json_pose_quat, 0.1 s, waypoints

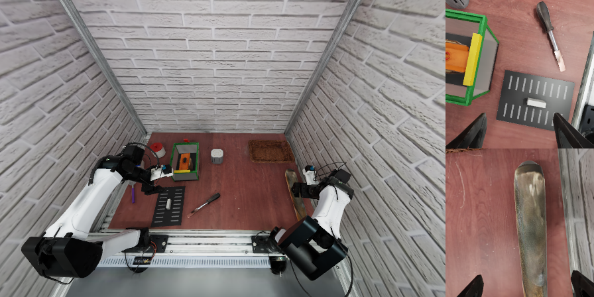R 218 -469 142, 42 -2 -91, -6 -100 0, 94. L 228 225 188, 14 -46 -88, -97 -25 -2, 75. Camera -52 -55 810, 62 -1 -78, 0 -100 1
{"right": {"position": [0.218, -0.469, 0.142], "rotation": [0.006, 0.977, -0.029, 0.213], "gripper": 0.094}, "left": {"position": [0.228, 0.225, 0.188], "rotation": [0.146, 0.765, -0.594, 0.202], "gripper": 0.075}}

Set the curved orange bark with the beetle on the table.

{"right": {"position": [0.218, -0.468, 0.142], "rotation": [0.009, 0.976, -0.026, 0.215]}, "left": {"position": [0.281, 0.217, 0.200], "rotation": [0.102, 0.889, -0.421, 0.151], "gripper": 0.076}}
